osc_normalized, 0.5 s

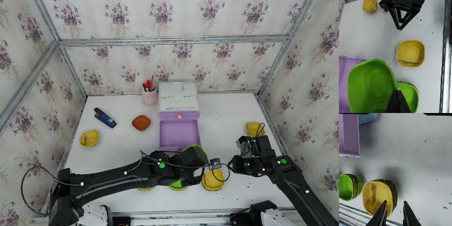R 192 -225 131, 38 32 -87, -1 -94 -35, 26. L 154 -59 207, 38 -51 -77, -92 -17 -34, 4. Camera -129 51 877, 64 -2 -77, -3 -100 0

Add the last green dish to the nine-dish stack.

[0.182, -0.213, 0.056, 0.001, 0.020, -0.168, 0.43, -0.047, -0.176, -0.226, 0.015, -0.006, -0.216, 1.00]
